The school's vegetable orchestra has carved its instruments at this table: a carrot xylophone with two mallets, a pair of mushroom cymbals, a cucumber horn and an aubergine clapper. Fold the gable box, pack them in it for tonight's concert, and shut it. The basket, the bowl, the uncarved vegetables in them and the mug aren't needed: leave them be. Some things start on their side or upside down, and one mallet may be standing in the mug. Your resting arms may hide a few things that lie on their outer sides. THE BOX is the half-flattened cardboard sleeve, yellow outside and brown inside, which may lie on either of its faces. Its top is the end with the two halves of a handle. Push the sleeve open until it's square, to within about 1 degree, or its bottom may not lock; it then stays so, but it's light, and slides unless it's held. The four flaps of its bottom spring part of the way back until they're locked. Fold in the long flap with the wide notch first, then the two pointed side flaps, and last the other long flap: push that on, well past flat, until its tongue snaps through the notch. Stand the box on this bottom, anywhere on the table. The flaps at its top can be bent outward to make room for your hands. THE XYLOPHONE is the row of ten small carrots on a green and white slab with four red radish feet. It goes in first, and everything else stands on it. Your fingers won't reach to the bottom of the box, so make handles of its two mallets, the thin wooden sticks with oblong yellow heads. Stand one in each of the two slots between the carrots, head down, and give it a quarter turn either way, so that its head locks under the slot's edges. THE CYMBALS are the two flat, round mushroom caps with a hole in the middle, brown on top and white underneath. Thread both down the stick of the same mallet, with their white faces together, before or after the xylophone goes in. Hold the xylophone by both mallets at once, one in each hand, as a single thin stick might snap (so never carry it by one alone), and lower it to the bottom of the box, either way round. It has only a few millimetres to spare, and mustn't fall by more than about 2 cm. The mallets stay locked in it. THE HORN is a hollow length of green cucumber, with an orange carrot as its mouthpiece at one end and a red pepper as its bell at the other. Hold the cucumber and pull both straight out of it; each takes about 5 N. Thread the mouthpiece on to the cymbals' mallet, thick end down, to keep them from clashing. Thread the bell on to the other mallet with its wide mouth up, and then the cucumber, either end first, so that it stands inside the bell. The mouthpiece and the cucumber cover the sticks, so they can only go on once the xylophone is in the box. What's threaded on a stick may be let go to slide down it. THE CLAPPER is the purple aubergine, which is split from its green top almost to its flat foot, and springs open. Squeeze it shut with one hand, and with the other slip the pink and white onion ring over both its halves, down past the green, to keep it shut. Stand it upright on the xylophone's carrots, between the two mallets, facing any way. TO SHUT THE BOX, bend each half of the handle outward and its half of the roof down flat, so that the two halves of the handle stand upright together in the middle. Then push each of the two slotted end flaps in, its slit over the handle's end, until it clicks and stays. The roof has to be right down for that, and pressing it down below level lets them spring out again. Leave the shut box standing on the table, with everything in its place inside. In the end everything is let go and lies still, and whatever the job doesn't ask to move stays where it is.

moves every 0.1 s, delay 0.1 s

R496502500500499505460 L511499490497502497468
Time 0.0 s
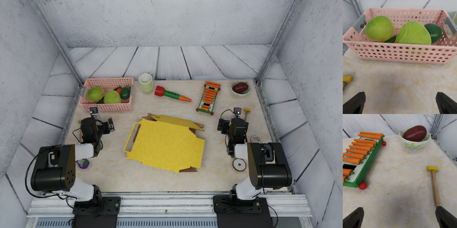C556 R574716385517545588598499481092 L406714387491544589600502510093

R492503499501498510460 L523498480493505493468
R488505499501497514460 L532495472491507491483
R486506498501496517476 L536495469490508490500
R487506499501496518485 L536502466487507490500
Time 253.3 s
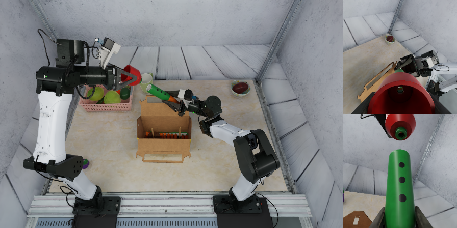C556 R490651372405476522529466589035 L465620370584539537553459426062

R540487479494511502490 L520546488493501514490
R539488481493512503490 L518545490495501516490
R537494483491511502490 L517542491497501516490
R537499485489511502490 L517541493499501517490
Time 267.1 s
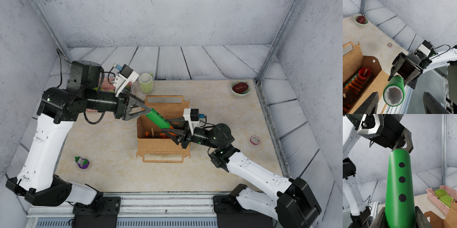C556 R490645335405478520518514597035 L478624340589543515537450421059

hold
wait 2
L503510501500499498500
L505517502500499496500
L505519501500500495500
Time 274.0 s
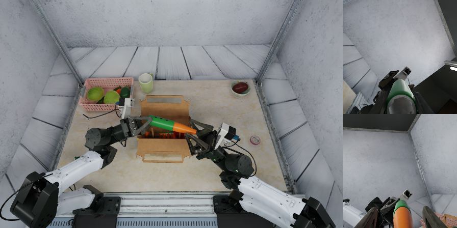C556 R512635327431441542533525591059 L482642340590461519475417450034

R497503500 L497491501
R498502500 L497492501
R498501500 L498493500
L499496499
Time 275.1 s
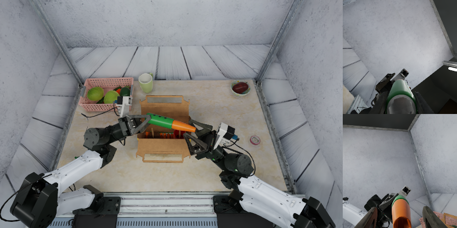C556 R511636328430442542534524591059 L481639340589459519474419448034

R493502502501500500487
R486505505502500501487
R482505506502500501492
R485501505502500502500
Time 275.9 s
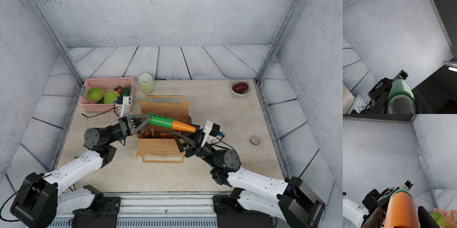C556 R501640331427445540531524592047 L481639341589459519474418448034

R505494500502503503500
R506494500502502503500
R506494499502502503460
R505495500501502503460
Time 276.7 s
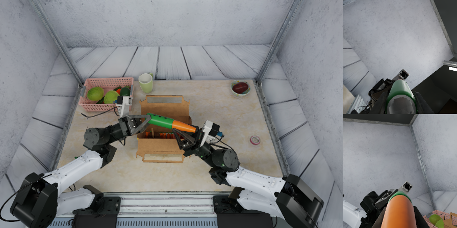C556 R501639331428443540533524591030 L481639340589459519474419448034

R513497496 L495501502
R517497494 L493501503
R518497493 L491501504
R519496495 L489500506
R514499497 L492502504
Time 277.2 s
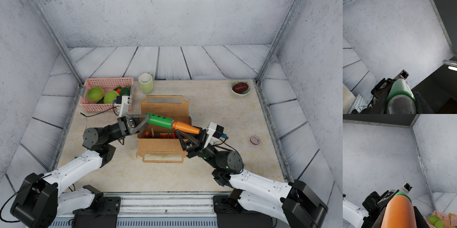C556 R503638329428443540533523592030 L480639341590459518474419448034

R507510500497499497490 L495502500
R503515501495498495490 L495503499
R501517502495497495490 L496503499
R497518503494497494490 L497504498
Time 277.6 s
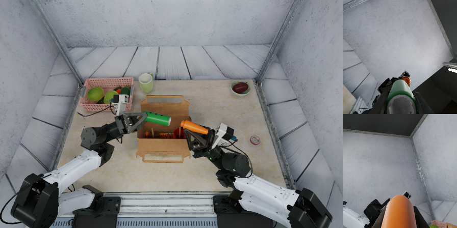C556 R510633327434436539534520592030 L478638342589459521474419447034

R493520505494497494490 L499505498
R492520505494497494490 L500505498
R493519504494497494490 L500505498
R493518505494498494490 L500505498
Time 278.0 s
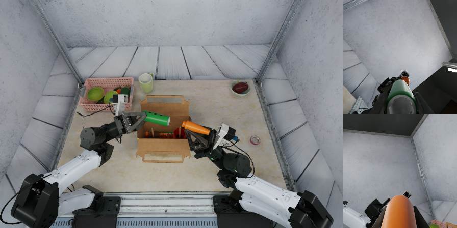C556 R511633327433437539534520592029 L477638342589458520474419447034

R493518505494498495490 L500505499
R494515504495498496490 L500506500
R496510503497499497490 L500506500
R498505502 L500506501
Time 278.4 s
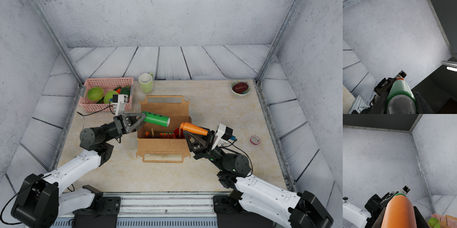C556 R509637328430441540533523592029 L477638341589458519473419447034

R499502501 L501505502
L501503502
L500502501
hold
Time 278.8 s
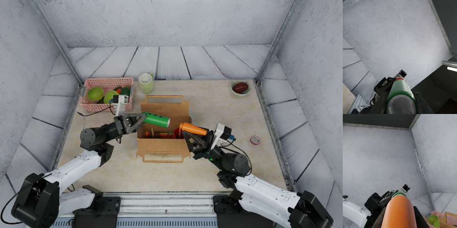C556 R509638328429442541533524591029 L477639342589459519474419448034

hold
hold
hold
R497506504499502493490 L495503502502493504490
R493513509497504486490 L489506502504487509490
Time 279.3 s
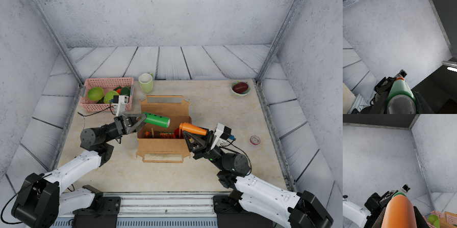C556 R509638328429443541533524591029 L477639342589460519474418448034

R490518512495506480490 L485507503506482513490
R488518514495506476490 L483508505508480515490
R487518516495506474490 L485515509506479518490
R486522517495505473490 L485521513503479521490
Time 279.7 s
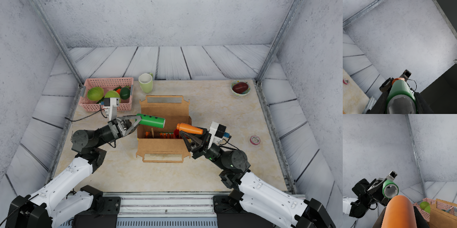C556 R506643331422458547541522588029 L472639340589466529490422438034

R486526517495504472490 L485520513503480523490
R486527515495503472490 L484515511505481523490
R488524515495502472490 L483512509506483524490
R488522514496501473490 L482513507506485525490
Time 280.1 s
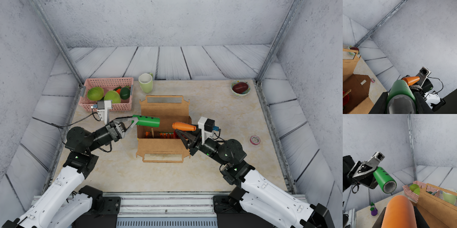C556 R503650336416482552550516585029 L467644342588482544517425436034

R489523514496500473490 L481513506505487527490
R490524513496498473490 L482513504505489528490
R490523512495497473490 L482512502505491528490
R491518511496496474490 L481513500505493529490
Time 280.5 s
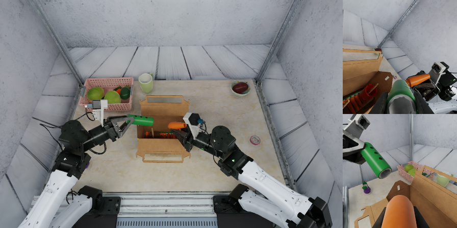C556 R498659342415510552553508584029 L462647345583501555543435437034

R491518510496495475490 L480513499505495529490
R492519510496494475490 L480513498504497530490
R492521510495493476490 L481513496503499530490
R492519510494491476490 L481515497502501530490
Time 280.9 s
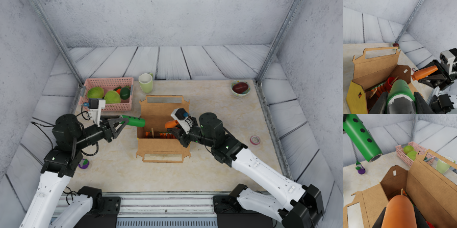C556 R495666346419536547551501586029 L455649345576519562562453438034

R492519510494490477490 L481515496501504530490
R492518509493489478490 L480514495501506530490
R492519508492488479490 L480512493500509529490
R492519507491488479490 L481513492499511528490
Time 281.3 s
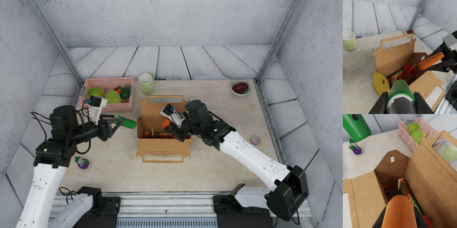C556 R491674351428558537544497590029 L449653347568540562573472438034

R493519507490487480490 L481513491498514527490
R494519505490487481490 L483512490498515525490
R497513501492489487490 L488509489498513519490
R496509498495491492490 L491506487498513515490
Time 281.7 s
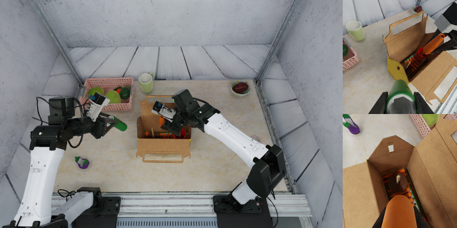C556 R488680356437574525535498594029 L443657349561557555573486433034

R495504497496494495490 L493502487499512512490
R491500501498495498490 L493501491499511510490
R489499502499496499490 L495502492499510509490
R490499502499496500490 L496501492499509507490
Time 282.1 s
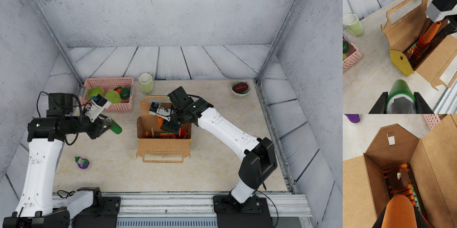C556 R487684357443580518531501595029 L439660348558567547567494426034

R491497501500497500490 L497498492499507505490
R492498500500497501490 L499496493500505503490
R493500498500497501490 L501495493500504501490
R494501498501497501490 L502495494500503500490
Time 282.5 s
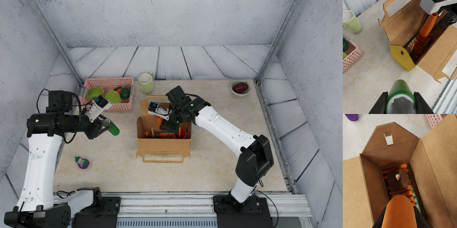C556 R486685358444581516530502595029 L438661347556571543563497423034

R494501498501497501490 L502494495
R494501498501497501490 L503494496
R494501497500497501490 L502495496
R494501497500497501490 L502497497
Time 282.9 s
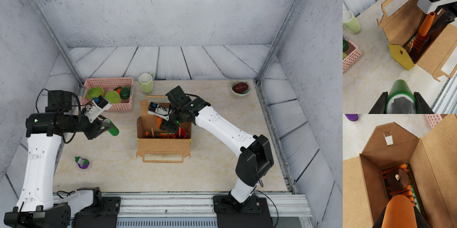C556 R486685358444581517530501595029 L438660346556571543562498422034

R495501497 L502498498
R496501498 L502498499
R497500499 L502499500
L502499500
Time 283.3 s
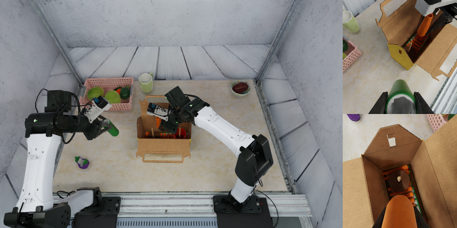C556 R485686358443581516528501596029 L438660346556571542562497421034

hold
hold
hold
hold
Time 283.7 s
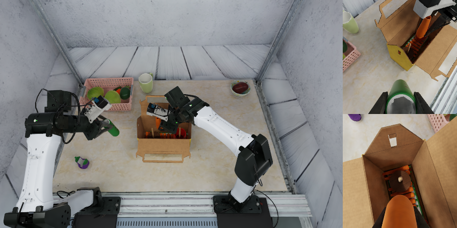C556 R484686358443581515528502596029 L438660346557571542561497421034

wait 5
R491501503
R482503505
R474506508
R473507509
R483504509
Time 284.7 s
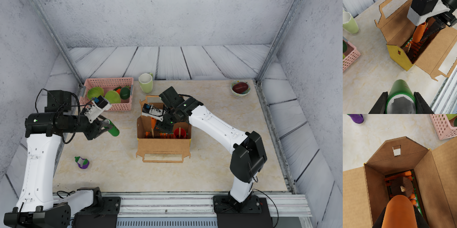C556 R479687358442581513525502597029 L438660346557571542561497421034

R493504508502504500490
R500505507502504500490
R502508506502504500490
R503513504501503499490
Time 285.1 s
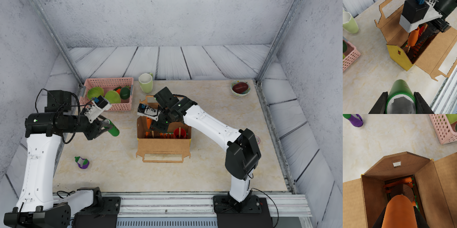C556 R474688359441580513525502597029 L438660346557571542561497421034

R504517503500503498490
R504516503500503499490
R504514503501503499490
R504515503500503499490
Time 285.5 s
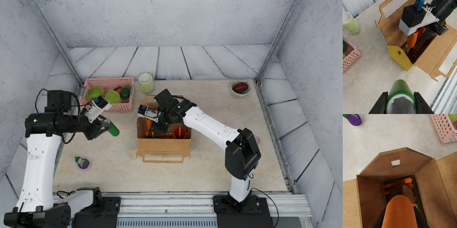C556 R474692359441580513525502597029 L438660346557571542562497421034

R504513503500503499490
R504513503501503499490
R504513503500503499490
R504511502500503499490
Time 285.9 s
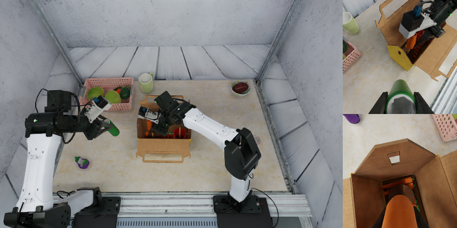C556 R474695359441580514525502597029 L438659346557571542562497421034

R504507503500503499490
R504506503500503499490
R505506502500503498490
R505507502500503498490
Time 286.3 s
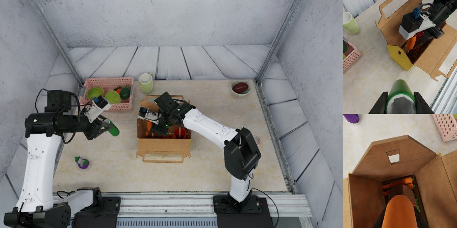C556 R474695360441579514525502597029 L438659346557571542562497421034

R505507502500503498490
R505506501
R503503501
R502500501
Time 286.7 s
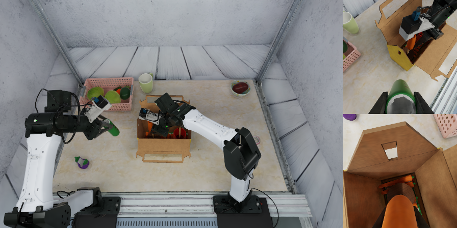C556 R475697360442581515527502596029 L438659346557571542562497421034

R501498501
R501498500
R501498500
R500498500
R500497500
R500498500
R500498500
R500498500
R500498500
R500498500500500501514
R500498500500500501514
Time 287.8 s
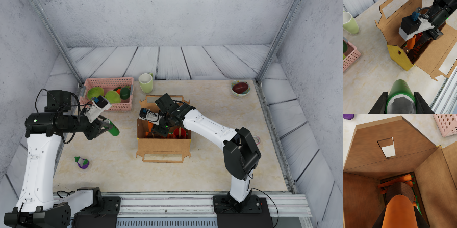C556 R475697360443581515528501596029 L438659346557571542562497421034

R500498500500500500513
R500498499
R500498499
hold
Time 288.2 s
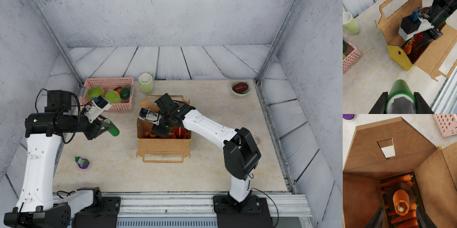C556 R475697360443581515528501596042 L438659346557571542562497421034

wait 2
R503484499
R505469499
R507455499
R505464498
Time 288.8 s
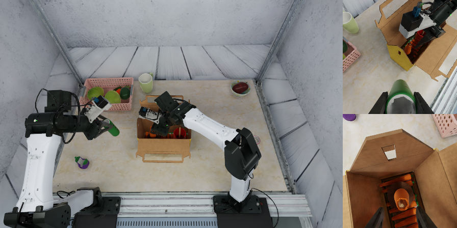C556 R475693360443581515528501596042 L438659346557571542562497421034

R518474496499503499533
R530483496496507496533
R535485498496509496517
R540485500496512496500
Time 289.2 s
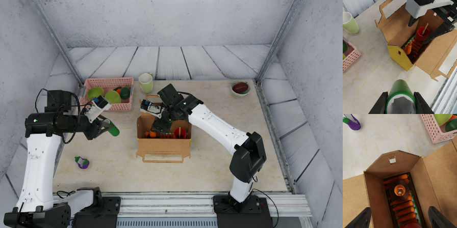C556 R479682359443580518531501595074 L438659346557571542562497421034

R543486500497514496500
R546490500497515495500
R535498500496512495500
R536503499495512494500 L514498502499502502490
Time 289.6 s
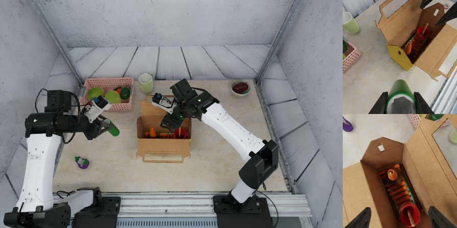C556 R492673360446580525543501590074 L438659346557571542562497421034

R539505500494513494500 L528496505498504503490
R546503500494515494500 L539494508497506503490
R537502499496512495500 L525493509498501503490
R536501498496511495500 L523493511499499503490
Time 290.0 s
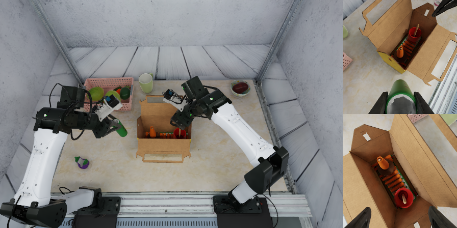C556 R503671360451582530554502584074 L448659346559573534554495416034

R538502498495512494500 L526492510499499504490
R545502500494514494500 L535491511500501504490
R536502500495512495500 L525493510
R535499499495511496500 L523497511500499503490
